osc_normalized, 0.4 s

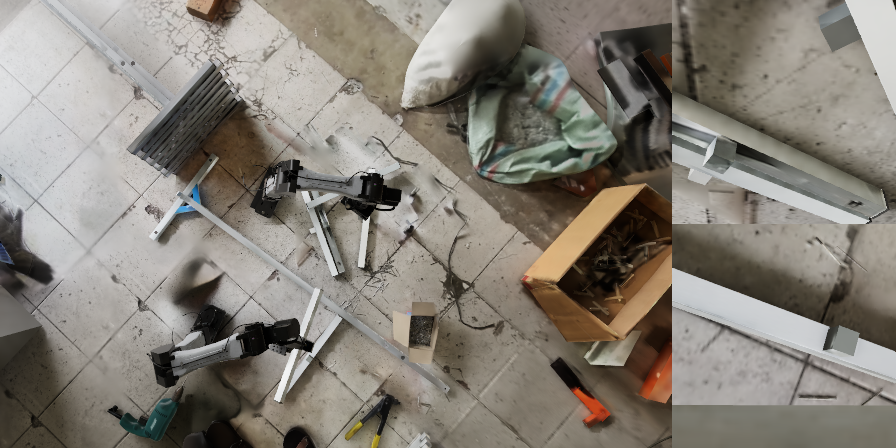R 330 -139 177, 54 -18 -82, 9 -96 27, 17. L 322 360 173, -8 -26 -96, 98 -21 -2, 62. Camera 326 233 1392, -3 4 -100, 91 42 -1

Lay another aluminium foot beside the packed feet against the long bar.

[0.090, -0.367, -0.239, 0.283, 0.490, -0.403, 1.00, -0.002, 0.421, -0.136, 0.129, -0.078, -0.319, -0.32]
